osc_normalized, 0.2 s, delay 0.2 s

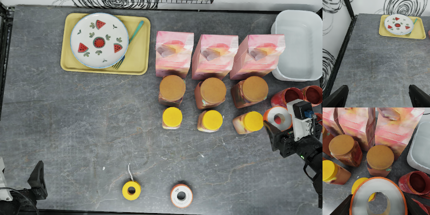R 356 -322 187, 67 31 -67, 40 -92 -2, 71. L 220 326 248, 78 8 -62, 10 -99 0, 89. Camera 277 3 865, 15 -1 -99, 2 -100 1

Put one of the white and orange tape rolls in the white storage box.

[0.091, -0.072, -0.006, 0.003, -0.002, -0.050, -0.49, 0.000, 0.000, 0.000, 0.000, 0.000, 0.000, -1.00]
